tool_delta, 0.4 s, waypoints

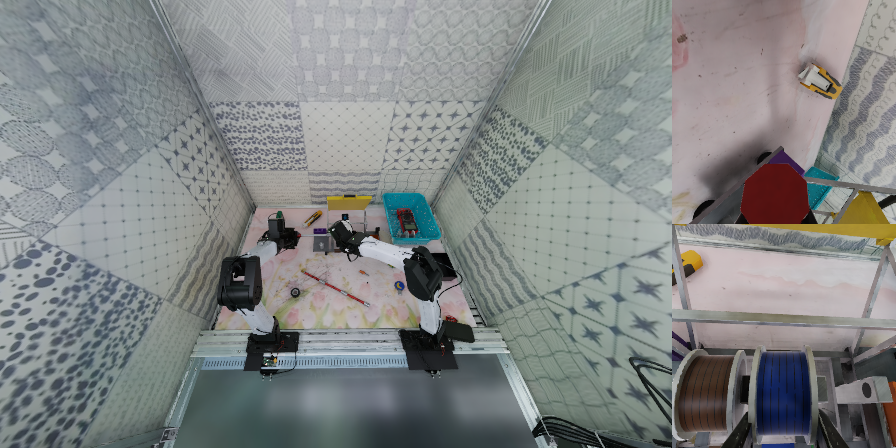R 55 752 543, 6 65 76, 99 -11 1, 36. L -198 786 565, 33 67 67, -1 -71 71, 18. Camera 887, 0 77 63, 100 0 0

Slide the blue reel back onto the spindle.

R493501508509498507490 L500500500500500500486
